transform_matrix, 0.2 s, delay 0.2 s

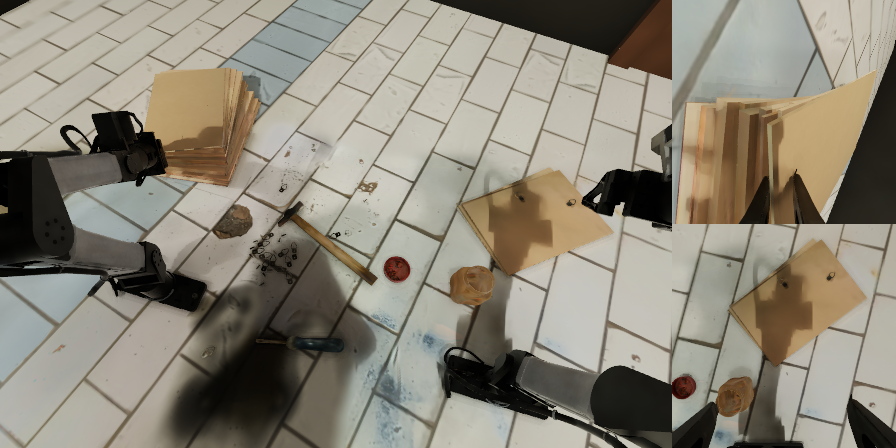R 272 -427 307, 46 0 -89, 0 -100 0, 92. L 316 531 80, 68 33 -65, 59 28 76, 15. Camera -95 -56 721, 45 11 -88, 27 -96 2
right matrix: 0.886 -0.003 0.464 0.272 -0.004 -1.000 0.002 -0.427 0.464 -0.004 -0.886 0.307; gripper: 0.092
left matrix: -0.436 0.587 0.682 0.316 0.900 0.283 0.333 0.531 0.003 0.759 -0.652 0.080; gripper: 0.015

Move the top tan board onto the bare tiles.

left matrix: -0.424 0.585 0.691 0.306 0.905 0.273 0.325 0.527 0.001 0.764 -0.646 0.087; gripper: 0.000
